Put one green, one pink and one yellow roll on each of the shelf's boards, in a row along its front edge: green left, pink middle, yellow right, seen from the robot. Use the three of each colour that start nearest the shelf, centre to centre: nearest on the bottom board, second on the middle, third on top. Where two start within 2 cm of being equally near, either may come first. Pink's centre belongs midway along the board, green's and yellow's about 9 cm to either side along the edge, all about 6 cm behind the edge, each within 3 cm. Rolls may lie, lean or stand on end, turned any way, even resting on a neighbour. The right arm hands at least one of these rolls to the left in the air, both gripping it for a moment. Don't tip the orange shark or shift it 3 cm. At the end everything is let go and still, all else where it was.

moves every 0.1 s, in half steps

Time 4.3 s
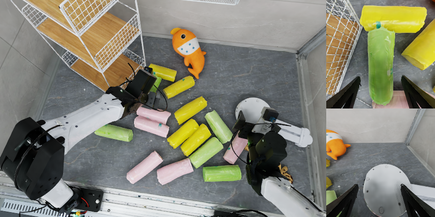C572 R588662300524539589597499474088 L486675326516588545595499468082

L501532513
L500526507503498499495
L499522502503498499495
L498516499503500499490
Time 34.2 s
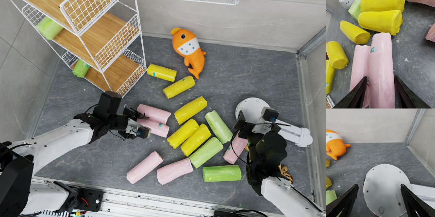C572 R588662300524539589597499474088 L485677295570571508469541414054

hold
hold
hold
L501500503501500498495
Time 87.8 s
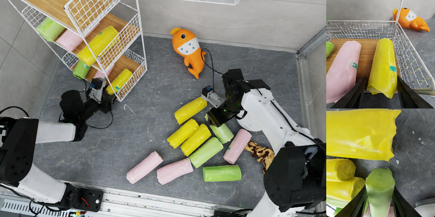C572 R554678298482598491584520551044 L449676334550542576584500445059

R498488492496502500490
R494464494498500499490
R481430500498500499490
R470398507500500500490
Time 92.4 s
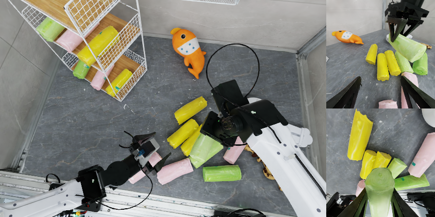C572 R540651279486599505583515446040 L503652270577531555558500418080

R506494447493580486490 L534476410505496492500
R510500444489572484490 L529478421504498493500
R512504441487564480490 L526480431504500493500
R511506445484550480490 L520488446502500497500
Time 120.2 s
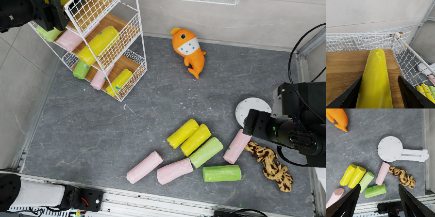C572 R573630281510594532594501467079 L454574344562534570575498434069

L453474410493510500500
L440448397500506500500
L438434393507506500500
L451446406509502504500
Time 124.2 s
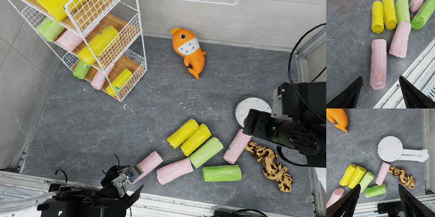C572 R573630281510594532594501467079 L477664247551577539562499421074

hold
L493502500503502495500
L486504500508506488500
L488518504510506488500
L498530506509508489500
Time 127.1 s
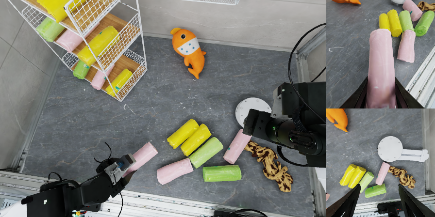C572 R573630281510594532594501467079 L474661256557571541559499420042

L503484499
L504482500
L506480502
L504484500
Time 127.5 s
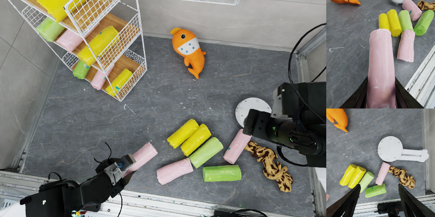C572 R573630281510594532594501467079 L474660256557571541559500419042

L503492499
hold
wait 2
L486494503500500504507
L471488505498502511500
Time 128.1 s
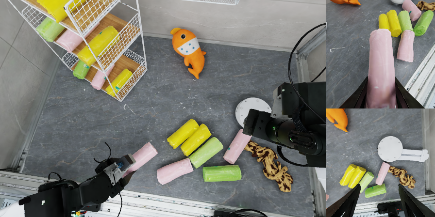C572 R573630281510594532594501467079 L473660256557572541559500419043

L462462514497500508500
L459444523
L459422533500498500500
L460410536502498497500
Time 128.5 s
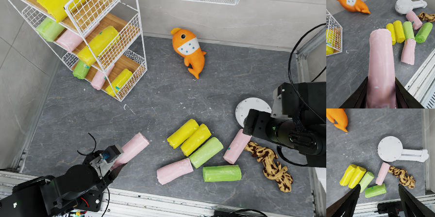C572 R573630281510594532594501467079 L467647263556569546564500423043

L461404539503496495500
L462402540504496493500
L462404540505496492500
L464408541504496493500
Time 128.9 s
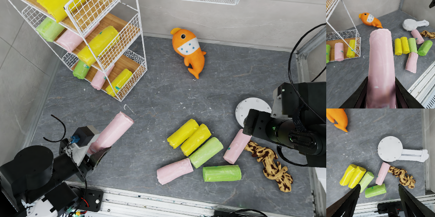C572 R573630281510594532594501467079 L460629271555563555571500430043

L464410541504498493500
L466408542504498493500
L463404545507498490500
L462400547508498488500
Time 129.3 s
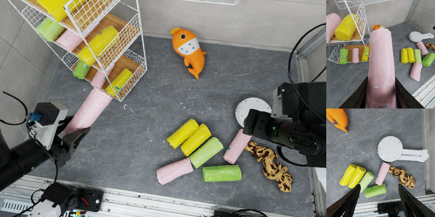C572 R573630281510594532594501467079 L449609282549557566580500440043

L457396548509498487500
L456392550511500486500
L452394548516502486500
L450396548519504486500
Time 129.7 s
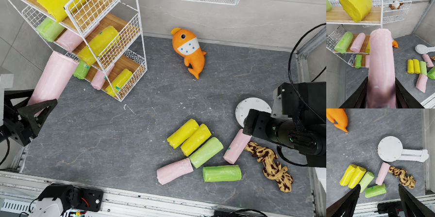C572 R573630281510594532594501467079 L437590293544548575586501449043

L443398559521506485500
L438396570524510485500
L443406592524518485500
L449418605523524484500
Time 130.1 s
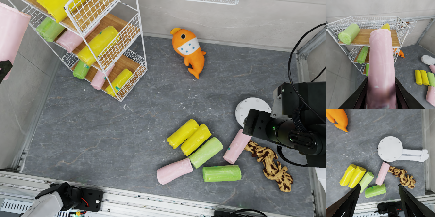C572 R573630281510594532594501467079 L423574307544537582588501452043

L462436618519528486500
L467446624518530488500
L483450618518524490500
L491458613516516494500
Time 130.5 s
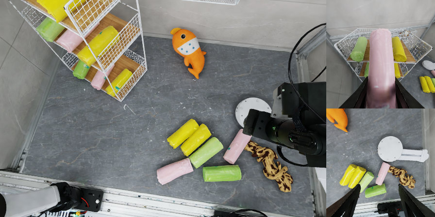C572 R573630281510594532594501467079 L416567326552531579584500445043

L516472604515508495500
L540478600514504497500
L553498587509504497500
L549508579509502497500
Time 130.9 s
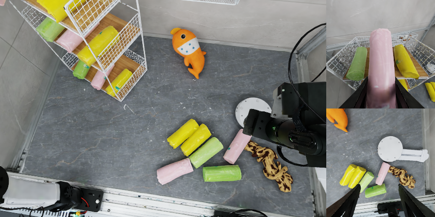C572 R573630281510594532594501467079 L423565342556526578581503441043

L536524566507500497500
L530536557502500497500
L523542548
L519538541498502496500
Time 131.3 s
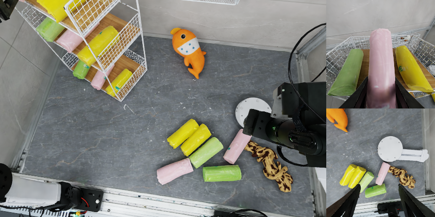C572 R573630281510594532594501467079 L428569349557526578580503441043

L518534535
L515530531498502496500
L513530525497502498514
L509528520
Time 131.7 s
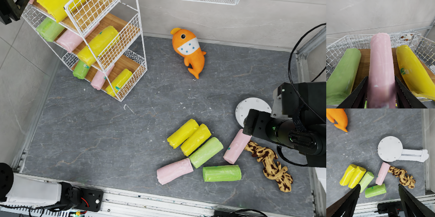C572 R573630281510594532594501467079 L430571351557526578580502440052

L504526517497502498495
L503528514495502497494
L503526514495502497517
L504524512495502497521
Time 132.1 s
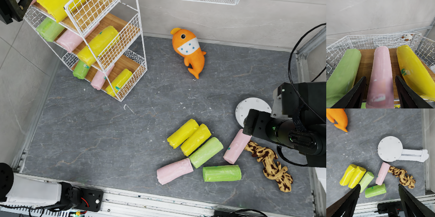C572 R573630281510594532594501467079 L430571351557525578580503440063

L504524512495502497509
L504524512493502496500
L503522509495502497500
L503516507
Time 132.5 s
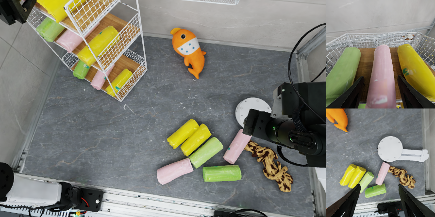C572 R573630281510594532594501467079 L430573352557526578580502440067

L504512505
L503504502
hold
hold
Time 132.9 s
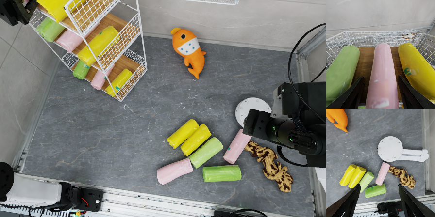C572 R573630281510594532594501467079 L430575353558526577580500440067

hold
hold
L496498476491504499500
L492498454485510497500
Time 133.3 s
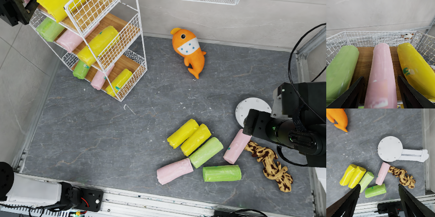C572 R573630281510594532594501467079 L431575352560527576579499438067

L474478426485510497500
L455460404488508497500
L443452397494504498500
L445450393498502499500
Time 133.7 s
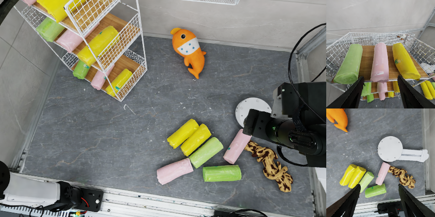C572 R573630281510594532594501467079 L422568342561528574578496438067

L459456409503500502500
L472450422508496505500
L492458442508498505500
L502468456507500504500
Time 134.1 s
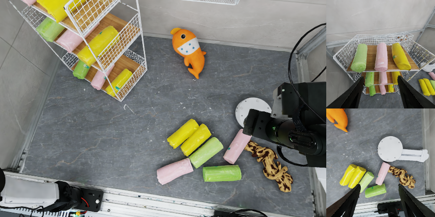C572 R573630281510594532594501467079 L417563335559526576579498439067

L507480467
L504486472
L503486473
L503486473
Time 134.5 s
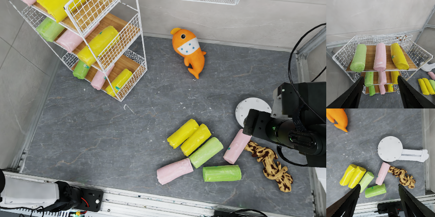C572 R573630281510594532594501467079 L417563334559527576579498439067

L504486476
L503486481
L502492489
hold
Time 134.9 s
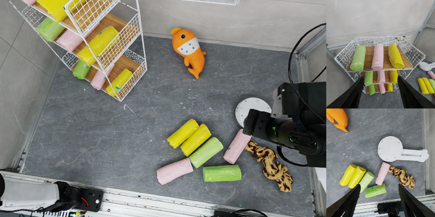C572 R573630281510594532594501467079 L418560330559526577579500439067

L497506505
L497506505
L497506505
L498506506
L498506506
L498506506
L498506506
L498504506
L498506506
L498504506
L498504506
L498504506
L498504503
hold
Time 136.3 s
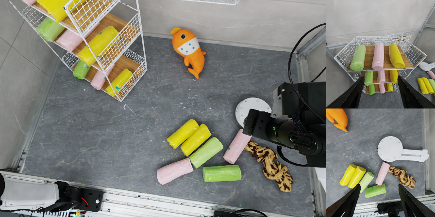C572 R573630281510594532594501467079 L417561331559526576579500439067

hold
hold
hold
hold
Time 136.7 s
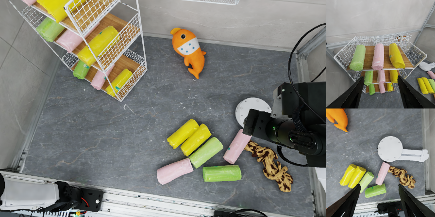C572 R573630281510594532594501467079 L417561331559526576579499439067

hold
hold
hold
hold
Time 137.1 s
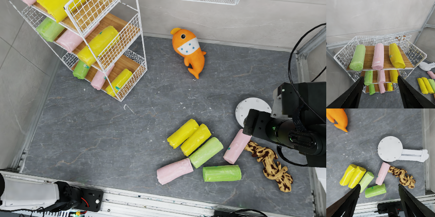C572 R573630281510594532594501467079 L417561331559526576579499439067

done
